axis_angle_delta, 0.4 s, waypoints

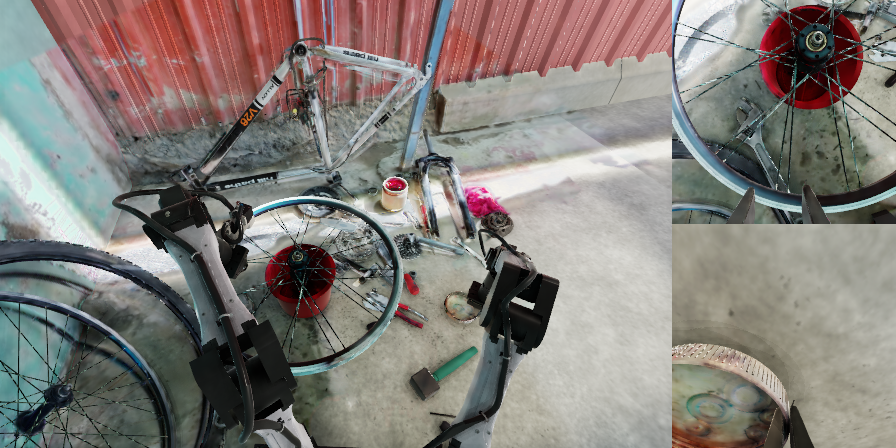R 408 -331 38, -3 1 -100, -50 -87 0, 3. L 345 296 355, 41 -11 -91, -36 -93 -5, 28. Camera -64 49 924, 68 4 -73, 3 -100 -3

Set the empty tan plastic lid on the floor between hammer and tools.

right position: 0.0 0.0 -0.6; rotation: 0.22 0.83 0.51 0.5; gripper: 0.0
left position: 0.0 0.0 0.0; rotation: 0.99 0.11 0.07 0.2; gripper: 2.9
